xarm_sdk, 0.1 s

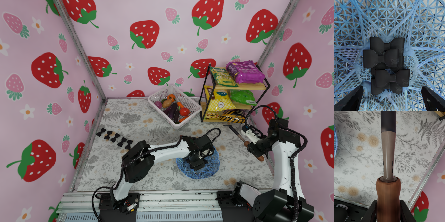R 198 -383 179, 31 -1 -95, 44 -89 15, 30. L 186 -109 60, 9 -27 -96, -94 -34 0, 82. Camera -123 58 885, 63 -1 -77, -2 -100 0
right.set_servo_cartesian([197.9, -382.5, 179.4, 170.8, -15.5, 28.7])
right.set_gripper_position(276)
left.set_servo_cartesian([185.6, -108.7, 60.1, 180.0, -16.4, -70.4])
left.set_gripper_position(762)

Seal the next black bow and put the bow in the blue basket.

right.set_servo_cartesian([196.6, -381.9, 178.7, 171.1, -15.3, 29.0])
right.set_gripper_position(108)
left.set_servo_cartesian([185.0, -103.6, 40.5, 179.9, -13.9, -69.4])
left.set_gripper_position(763)
